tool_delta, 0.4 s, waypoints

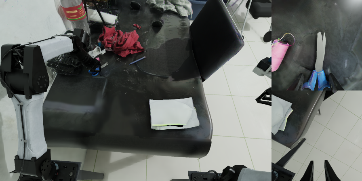R 413 423 228, -12 95 29, 89 -3 46, 21. L -242 600 535, 22 94 25, 76 -1 -65, 46. Camera 615, -3 84 54, 100 3 0

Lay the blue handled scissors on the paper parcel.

R502495499504502500501 L500500500500500500501
